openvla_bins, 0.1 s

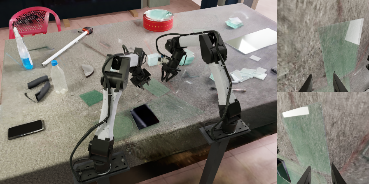R 153 -72 1393, -39 81 44, 78 4 63, 30. L 38 -32 1349, 34 52 79, 77 -63 9, 31. Camera 891, 0 -76 -65

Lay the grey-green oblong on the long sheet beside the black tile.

127 129 130 128 126 127 83 130 129 130 129 125 127 83
